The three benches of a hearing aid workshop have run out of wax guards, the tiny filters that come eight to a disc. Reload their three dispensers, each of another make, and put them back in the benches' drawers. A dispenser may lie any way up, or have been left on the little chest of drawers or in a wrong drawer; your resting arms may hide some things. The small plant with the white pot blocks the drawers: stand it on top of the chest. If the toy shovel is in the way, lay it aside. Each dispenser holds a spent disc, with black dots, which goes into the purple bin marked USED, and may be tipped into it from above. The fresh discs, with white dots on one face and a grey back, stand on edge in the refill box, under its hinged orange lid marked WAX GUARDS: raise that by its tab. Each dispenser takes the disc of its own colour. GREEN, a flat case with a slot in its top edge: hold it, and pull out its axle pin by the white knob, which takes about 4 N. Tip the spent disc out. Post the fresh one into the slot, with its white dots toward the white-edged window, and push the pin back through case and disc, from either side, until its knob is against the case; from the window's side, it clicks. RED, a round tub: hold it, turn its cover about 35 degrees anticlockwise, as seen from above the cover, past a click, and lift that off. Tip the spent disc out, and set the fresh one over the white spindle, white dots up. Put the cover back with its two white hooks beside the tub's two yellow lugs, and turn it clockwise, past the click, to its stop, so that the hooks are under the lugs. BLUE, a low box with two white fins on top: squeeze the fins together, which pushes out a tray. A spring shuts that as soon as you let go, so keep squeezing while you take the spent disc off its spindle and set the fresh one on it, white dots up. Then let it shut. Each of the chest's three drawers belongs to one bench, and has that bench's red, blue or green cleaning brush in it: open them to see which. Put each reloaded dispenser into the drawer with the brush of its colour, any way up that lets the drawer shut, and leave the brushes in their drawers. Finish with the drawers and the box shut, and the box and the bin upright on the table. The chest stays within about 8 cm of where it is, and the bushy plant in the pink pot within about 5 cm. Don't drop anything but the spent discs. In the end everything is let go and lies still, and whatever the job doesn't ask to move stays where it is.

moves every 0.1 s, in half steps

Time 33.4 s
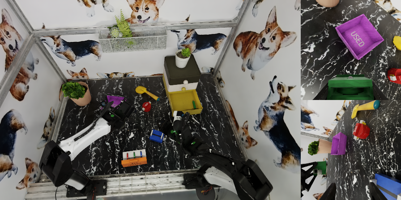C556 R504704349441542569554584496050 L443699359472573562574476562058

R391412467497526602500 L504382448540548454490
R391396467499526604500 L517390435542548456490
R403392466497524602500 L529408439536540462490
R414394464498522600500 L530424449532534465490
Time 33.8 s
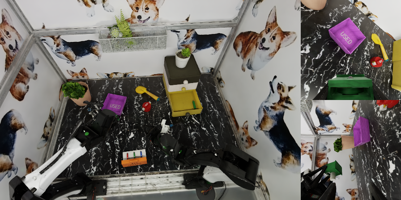C556 R483698339432520570518598489050 L440687349495566575578455544058

R423398467496520594500 L531444473523524475490
R425402469496518590500 L529460487517516481490
R425416469494514580500 L528464497515512485490
R425434467493510568500 L526464499515510485490
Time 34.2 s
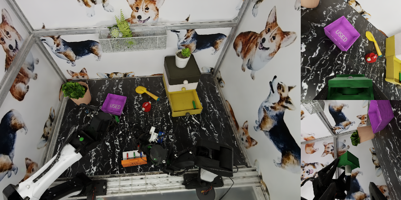C556 R468691331431500572484597484050 L441686347501564577578452539058

R429452477494506552500 L524464499515508485490
R431464487494504538500 L522466499515508485490
R451466514497506528500 L518468499513506487490
R465466532501508520500 L510474500511504488490
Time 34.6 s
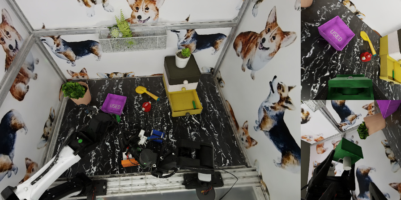C556 R456688329432490573467593482050 L443683346507560580577446534058

R485474527501506512500 L506484502506502494490
R495482518502504508500 L502494502
R502492510
R502494506
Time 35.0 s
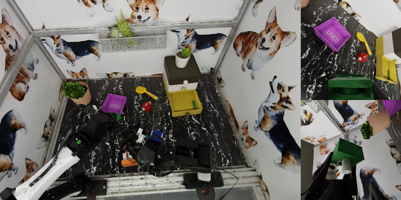C556 R455686331433488573464591482050 L444681347509558581576444532058

R502494506
R502494506
R502496506
R500496504
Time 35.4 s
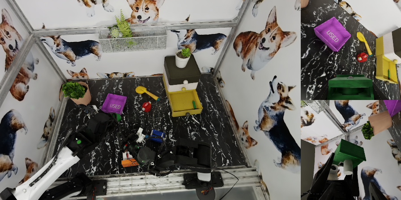C556 R455685332434487574463591482050 L444681347509558581576444532058

hold
hold
hold
hold
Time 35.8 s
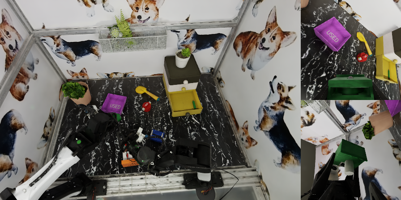C556 R455685332434487574462591482050 L444681347509558581576444532058

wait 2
R490496508
R481492515
R473490527
R471494533502500496500
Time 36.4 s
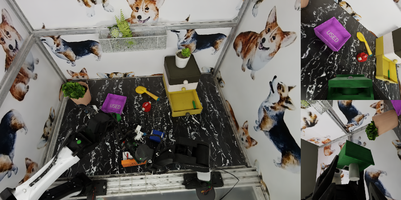C556 R453682335436484575459590484050 L444681347509558581576444532058

R471498533502498496500
R471500529500498496500
R477504513500496496500
R484506501500494494500
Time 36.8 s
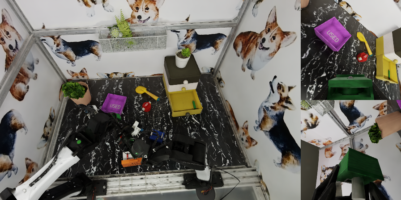C556 R450680340438483576458590485050 L444681347508558581576444532058

R490508496500494494500
R492508496500494496500
R492506496500496496460
R492506496500496496460
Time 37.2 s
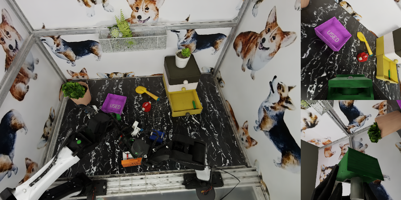C556 R449681340437484576460590485024 L444681347508558581576444532058

R494506496500496496476
R498498498500498500490
R498496498500498500491
R498496498500498500491
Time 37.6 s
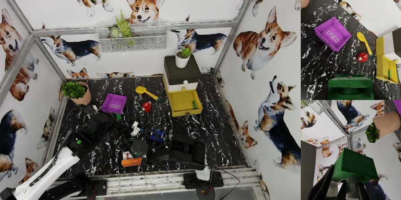C556 R449682340436485575461591485017 L444681347508558581576444532058

R498496498
R500496498
R500494498
R500494498
R500496500
R500496500
R500494500
R500496500
R500496500
R500496500
R500496500
R500496500
R500496500
R504494494
R511494488500502502490
R513494481
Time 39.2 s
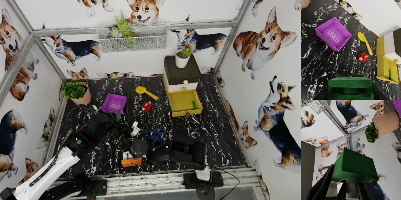C556 R449682340436486575462591484017 L444681347508559581577445533058

R519494479
R523494473
R524494465502504504490
R524494459502504504490 L494498502
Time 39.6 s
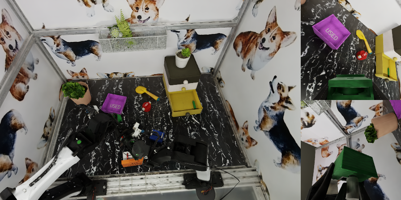C556 R450682339436487576462591484017 L445682346511559580577444531058

R526494455502504504490 L494498502
R524496453502502504490 L496498502
R522498451502500504490 L496498502
R520498465
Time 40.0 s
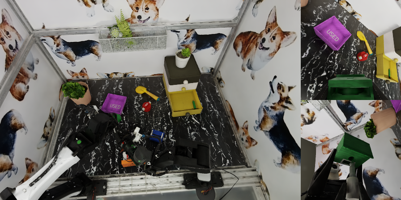C556 R451682330434486574462591483017 L444681346509559580577444532058

R519500483
R522502499500508500490
R520504503500508500490
R520506503500508500490
